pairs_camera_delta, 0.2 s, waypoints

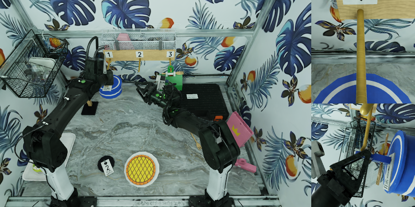R -82 -78 837, -82 -49 29, 3 47 88, 48. L -247 -144 882, 0 -35 94, 100 0 0, 30. Camera 898, 0 -63 -78

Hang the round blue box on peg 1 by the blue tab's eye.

R: grip=+1 | L: position x=+0 y=-3 z=+1 rotation rx=+0.0 ry=-0.1 rz=+0.0 grip=-7
